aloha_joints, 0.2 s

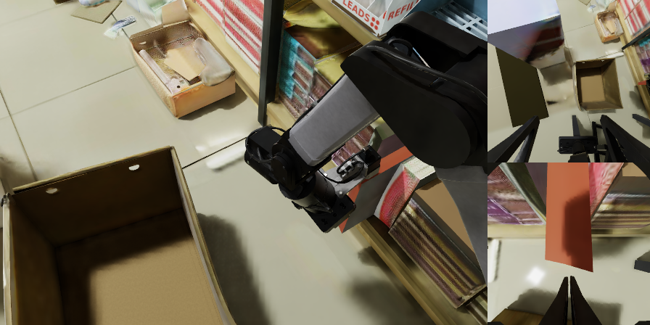R joints 26 133 66 -29 31 102, 323 -249 -255, 12 -51 -85, -96 -26 2, 5. L joints 11 75 99 -84 7 11, 274 354 171, 50 -1 -87, -2 -100 0, 92. Camera -6 14 439, 55 -16 -82, -28 -96 0
[0.197, 1.315, 1.730, -1.463, 0.117, 0.193, 1.00, 0.451, 2.323, 1.148, -0.514, 0.545, 1.779, 0.05]

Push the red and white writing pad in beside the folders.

[0.197, 1.315, 1.730, -1.463, 0.117, 0.193, 1.00, 0.412, 2.329, 1.099, -0.421, 0.543, 1.719, 0.03]
